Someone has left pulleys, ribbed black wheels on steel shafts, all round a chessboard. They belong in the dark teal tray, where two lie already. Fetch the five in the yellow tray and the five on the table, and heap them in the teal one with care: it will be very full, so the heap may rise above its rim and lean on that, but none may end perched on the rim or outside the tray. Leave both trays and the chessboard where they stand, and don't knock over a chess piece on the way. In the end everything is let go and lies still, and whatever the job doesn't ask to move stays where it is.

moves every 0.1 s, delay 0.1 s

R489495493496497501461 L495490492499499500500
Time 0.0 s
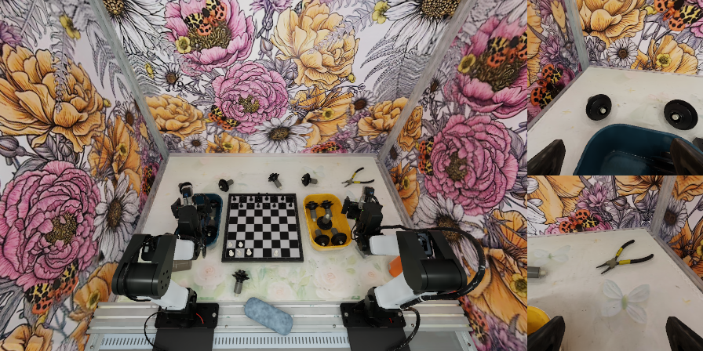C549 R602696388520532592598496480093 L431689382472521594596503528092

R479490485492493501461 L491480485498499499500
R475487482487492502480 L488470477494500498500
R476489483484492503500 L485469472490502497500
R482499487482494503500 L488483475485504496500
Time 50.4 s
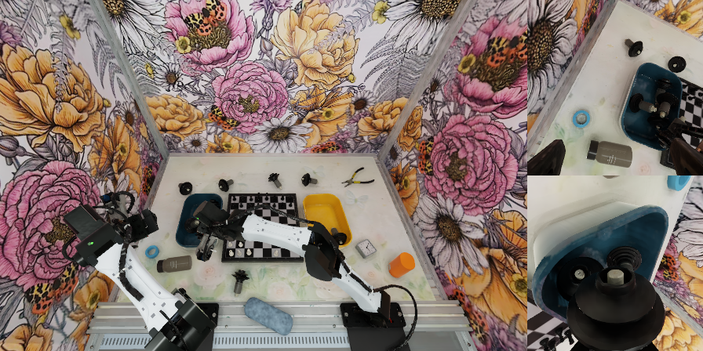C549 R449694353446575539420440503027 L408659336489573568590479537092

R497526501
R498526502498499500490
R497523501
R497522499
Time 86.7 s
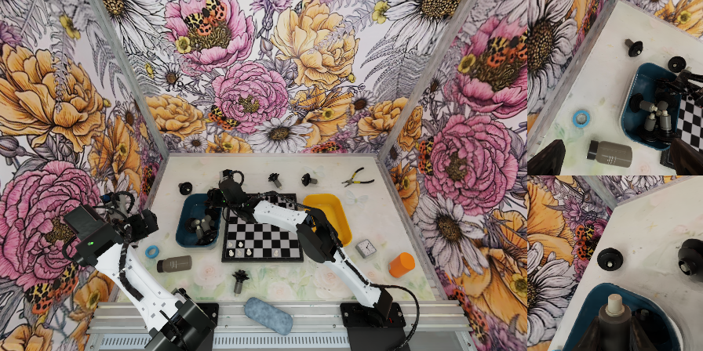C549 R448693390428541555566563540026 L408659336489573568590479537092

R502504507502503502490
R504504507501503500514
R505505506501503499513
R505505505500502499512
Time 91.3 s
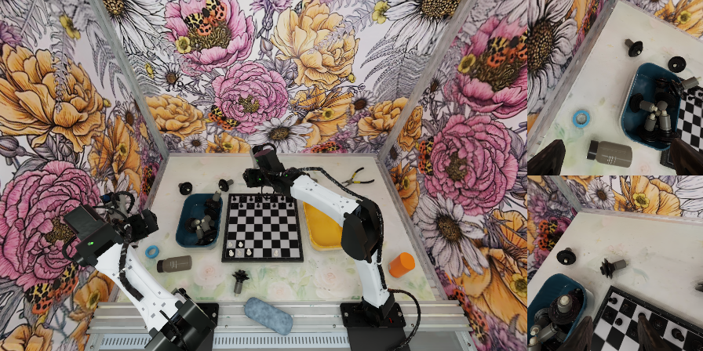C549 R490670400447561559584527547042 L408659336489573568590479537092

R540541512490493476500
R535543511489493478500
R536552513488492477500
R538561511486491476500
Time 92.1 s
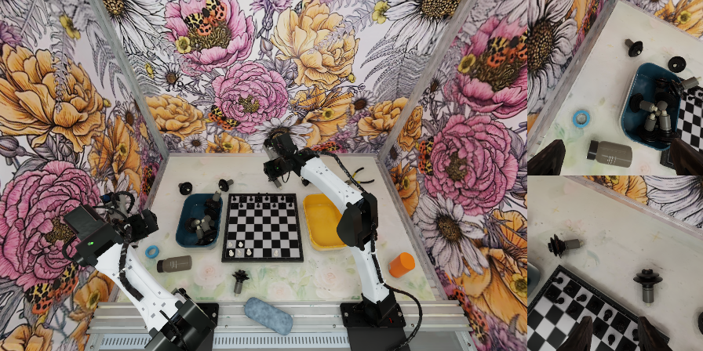C549 R510677409462578549583505556042 L408659336489573568590479537092

R526556504487494486500
R523555501487497489500
R518551499489498492500
R516549500490500494500
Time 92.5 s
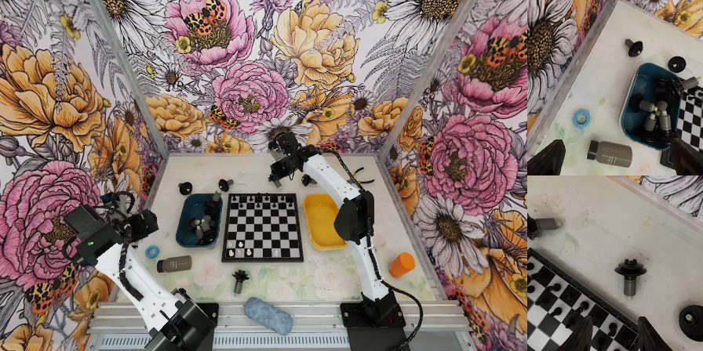C549 R517684413468584544580499560042 L408659336489573568590479537092

R517551501490501494500
R516551501490501495500
R513547502491501496500
R511546501491501496500
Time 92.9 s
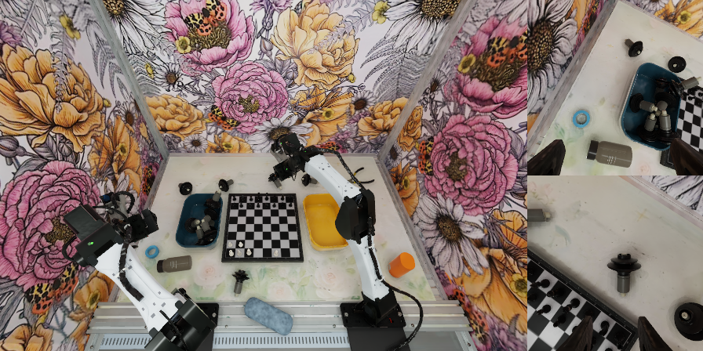C549 R521687414470585543580498560042 L408659336489573568590479537092

R510545501491501496500
R510547500490501496500
R511550500490501496500
R510548499490501496500
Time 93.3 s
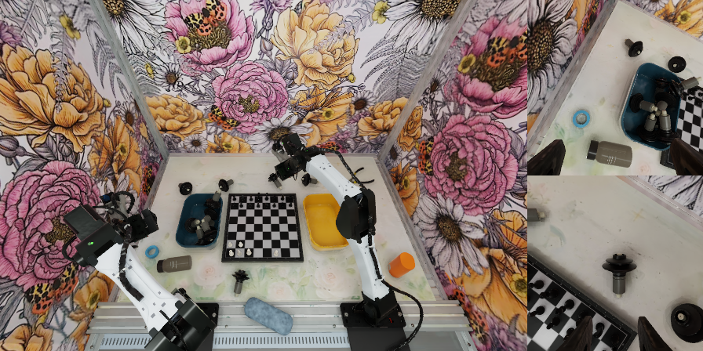C549 R522688415470585543580498560042 L408659336489573568590479537092

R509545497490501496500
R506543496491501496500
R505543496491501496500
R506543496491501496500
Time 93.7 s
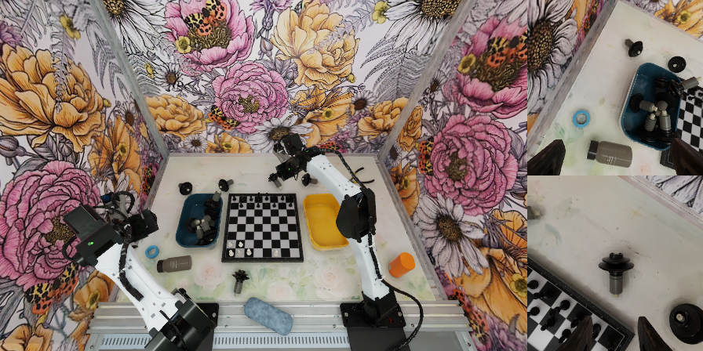C549 R523689416471585543580498559042 L408659336489573568590479537092

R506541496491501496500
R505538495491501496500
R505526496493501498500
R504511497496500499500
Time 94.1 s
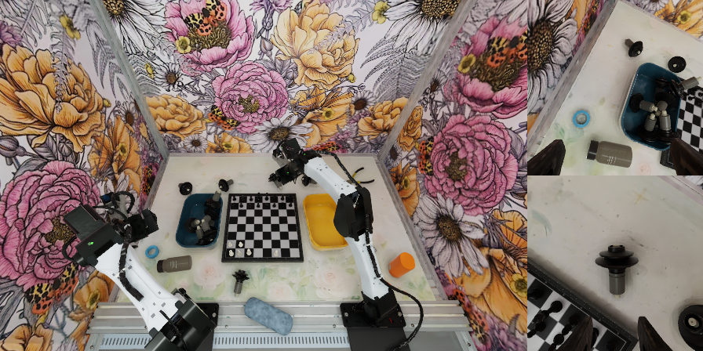C549 R524698416473589538580499559042 L408659336489573568590479537092

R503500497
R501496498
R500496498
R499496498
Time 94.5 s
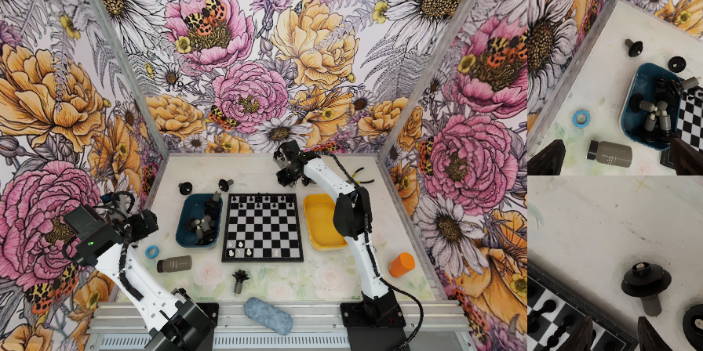C549 R525701415474590536581500559042 L408659336489573568590479537092

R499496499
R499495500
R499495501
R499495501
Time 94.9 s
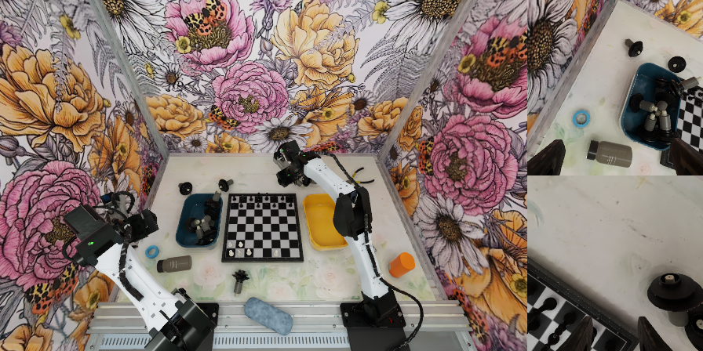C549 R525701415474590535581500559042 L408659336489573568590479537092

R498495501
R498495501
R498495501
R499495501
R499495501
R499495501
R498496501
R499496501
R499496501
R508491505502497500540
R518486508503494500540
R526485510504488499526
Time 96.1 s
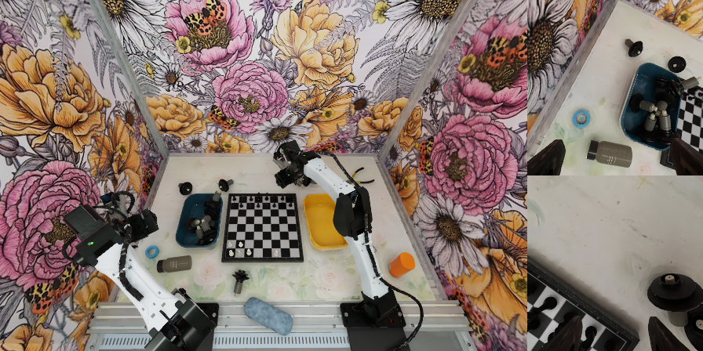C549 R525701415474590535580500561071 L408659336489573568590479537092

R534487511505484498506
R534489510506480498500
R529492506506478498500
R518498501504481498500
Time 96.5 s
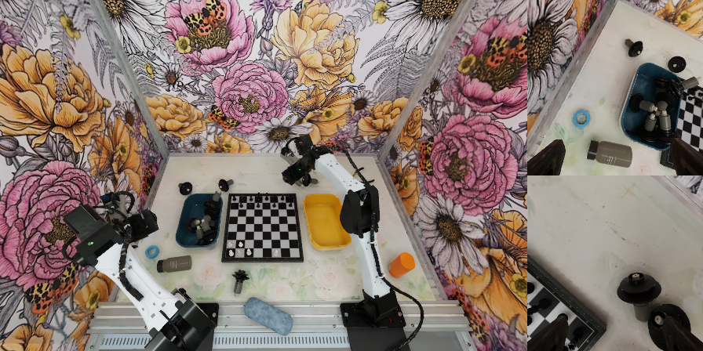C549 R535696420470588537571495570087 L408659336489573568590479537092

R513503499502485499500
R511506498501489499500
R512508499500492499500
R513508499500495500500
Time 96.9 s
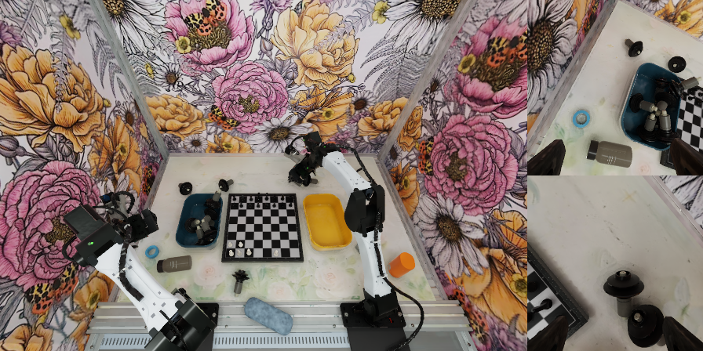C549 R539694422466587536560491579087 L408659336489573568590479537092

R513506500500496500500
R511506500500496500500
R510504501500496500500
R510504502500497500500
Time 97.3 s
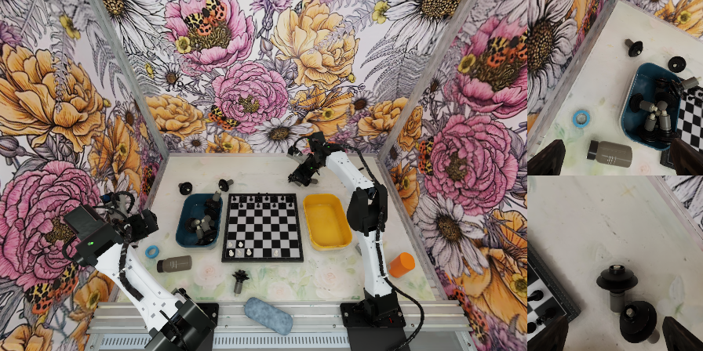C549 R543695422465587536557489582087 L408659336489573568590479537092

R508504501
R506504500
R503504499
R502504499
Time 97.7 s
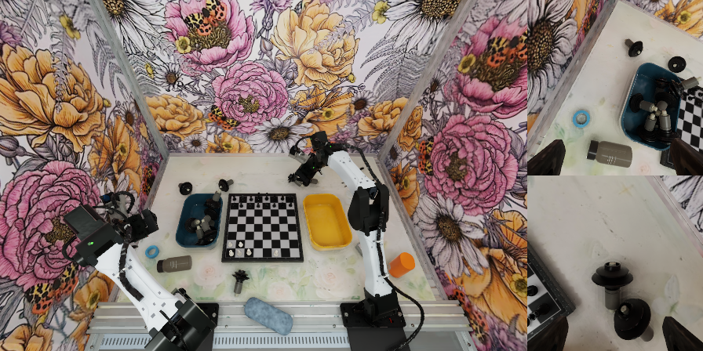C549 R545695423465586536555488583087 L408659336489573568590479537092

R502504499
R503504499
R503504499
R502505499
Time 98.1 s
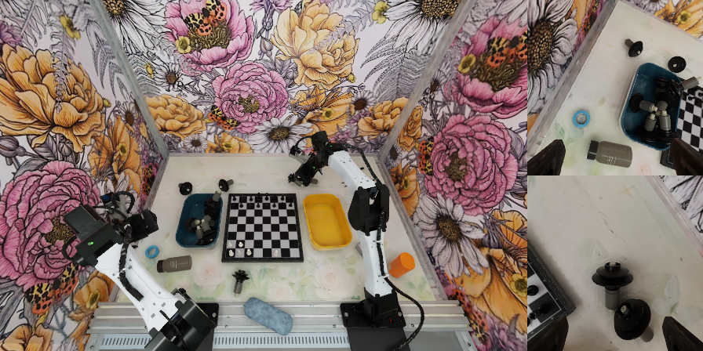C549 R545695423464586536555489583087 L408659336489573568590479537092

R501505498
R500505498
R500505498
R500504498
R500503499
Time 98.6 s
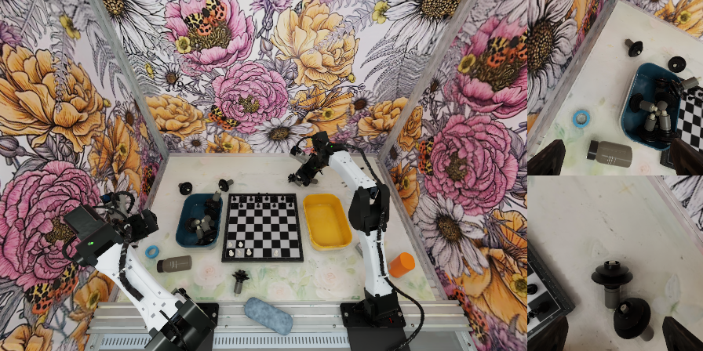C549 R545695423464586535555490583087 L408659336489573568590479537092

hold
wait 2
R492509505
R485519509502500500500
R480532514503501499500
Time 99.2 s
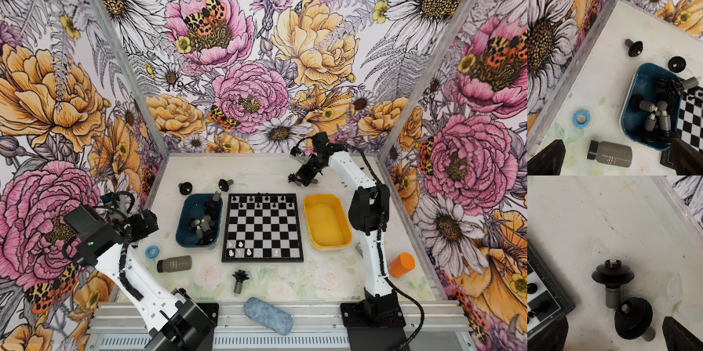C549 R545696423464586535555489583087 L408659336489573568590479537092

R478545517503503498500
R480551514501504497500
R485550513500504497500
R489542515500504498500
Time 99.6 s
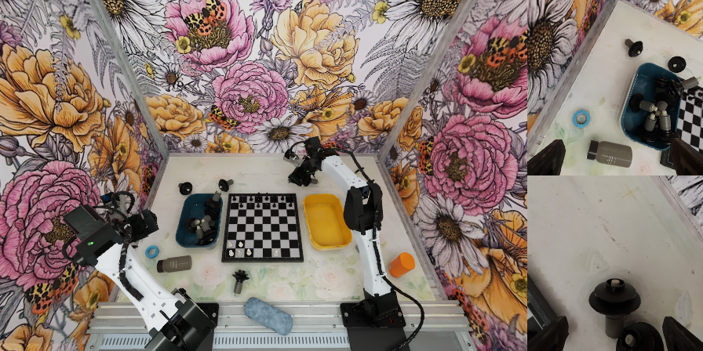C549 R539704426464585538554486583087 L408659336489573568590479537092

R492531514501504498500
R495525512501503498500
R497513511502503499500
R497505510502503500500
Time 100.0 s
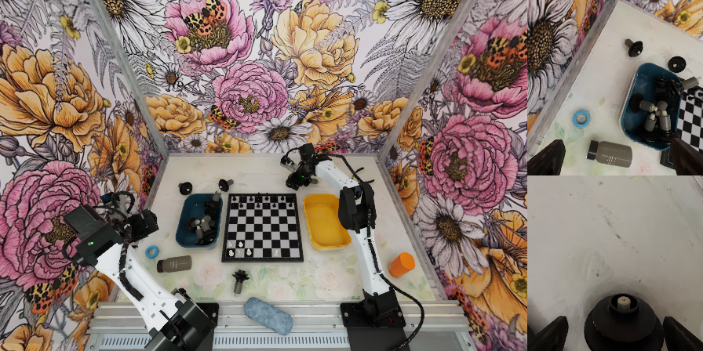C549 R537714427465586537555487583087 L408659336489573568590479537092

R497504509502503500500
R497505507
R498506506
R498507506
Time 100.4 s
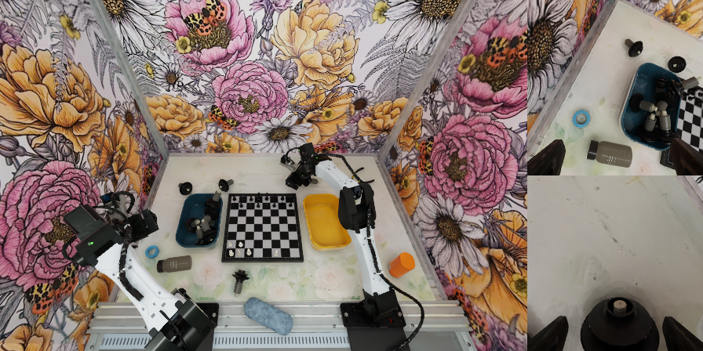C549 R537713428465585538555486582087 L408659336489573568590479537092

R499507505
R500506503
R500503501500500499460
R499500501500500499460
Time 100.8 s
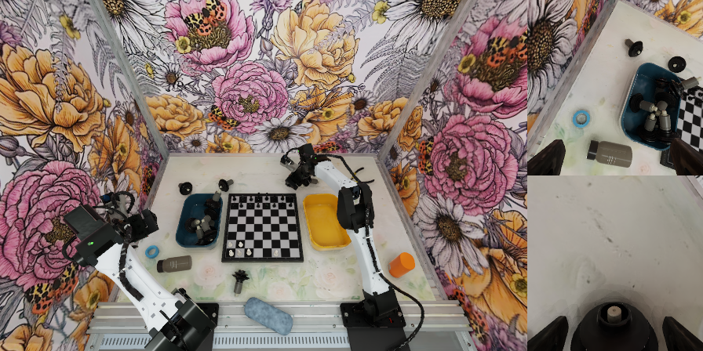C549 R537715430467586539557485581069 L408659336489573568590479537092

R498498500500500500460
R499498500500500500460
R500498499500499500460
R500498499500499500460
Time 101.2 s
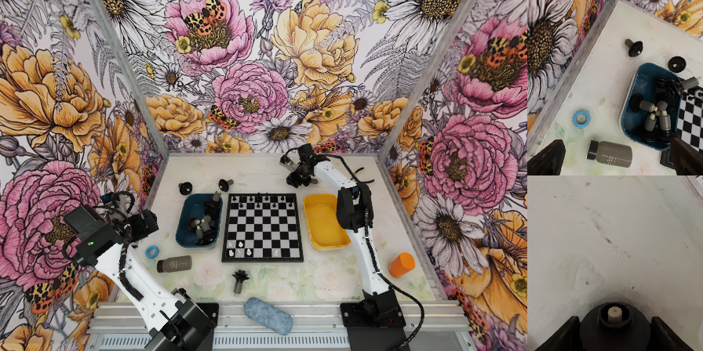C549 R537715430467586540557485580065 L408659336489573568590479537092

R499492496
R499485493
R498475488
R498464484500498500490
R495449479
R494435480502497501490
R496442486503498501490
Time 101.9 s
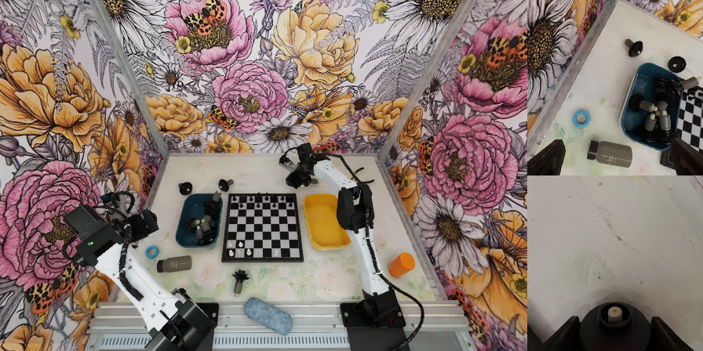C549 R536712426468587536556487582065 L408659336489573568590479537092

R498454493504498501490
R501468497503499501490
R502476497
R502477498503499501490
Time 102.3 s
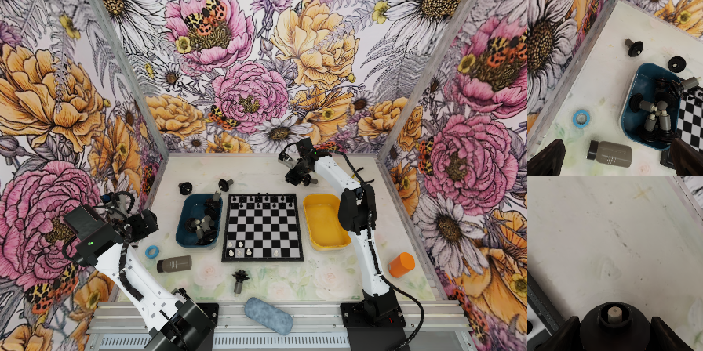C549 R534704424467587536555487583065 L408659336489573568590479537092

R501477500504499502490
R500478500504499502490
R499480500503499501490
R499489499
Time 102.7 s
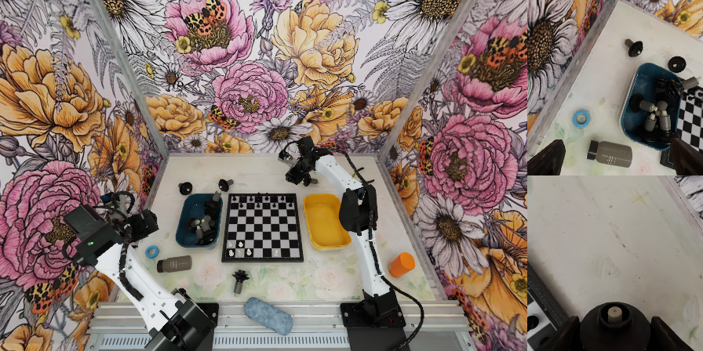C549 R534700424466586538555486582065 L408659336489573568590479537092

hold
R500504499
R500504500
R499504500
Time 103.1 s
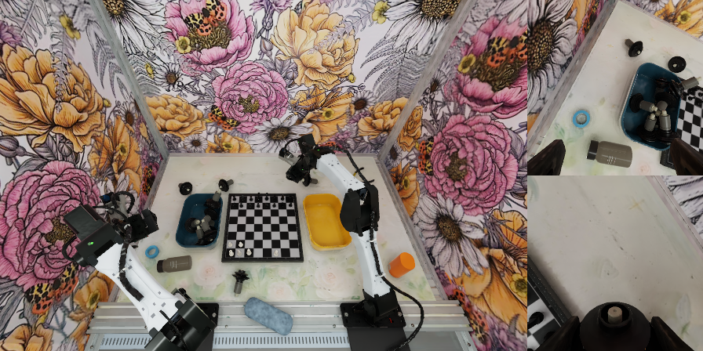C549 R534698424466586538555485582065 L408659336489573568590479537092

R499503500
R499503500
R499503501
R499503501
R500503501
R500503500
R500504500
R499503500
R500504500
R500503500
R500503500
R500503500
R492492495500498500490
R483480489500497501490
R473466482501495502490
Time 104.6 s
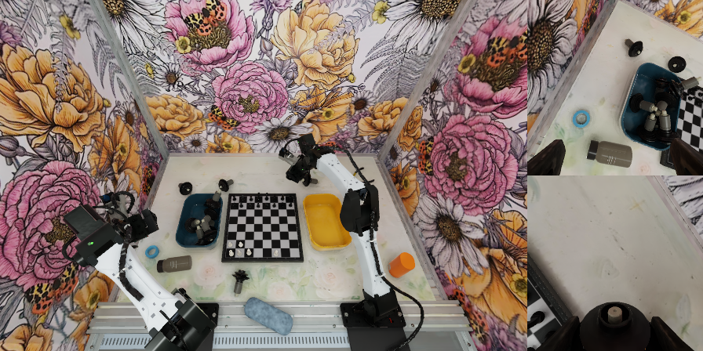C549 R534696423466586538554485583065 L408659336489573568590479537092

R463456474501494503490
R457453466502494505490
R455449463502495507490
R461452465502497508490
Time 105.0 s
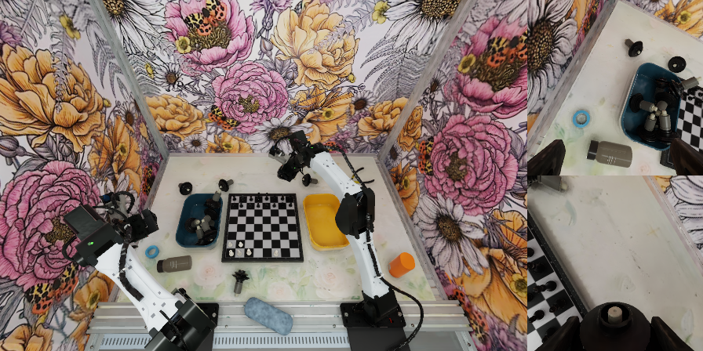C549 R519687415460584536547485587065 L408659336489573568590479537092

R466455469503498509490
R470459473503499509490
R481469481503501507490
R480474484503501508490
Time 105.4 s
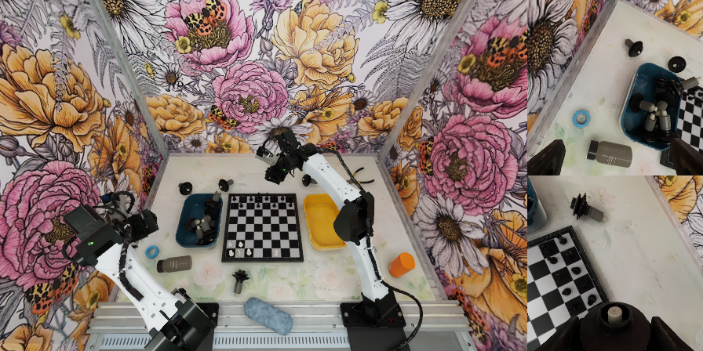C549 R508678406453581535543486589065 L408659336489573568590479537092

R476477482503500509490
R468475479504499510490
R473474483504499510490
R469472482505499511490
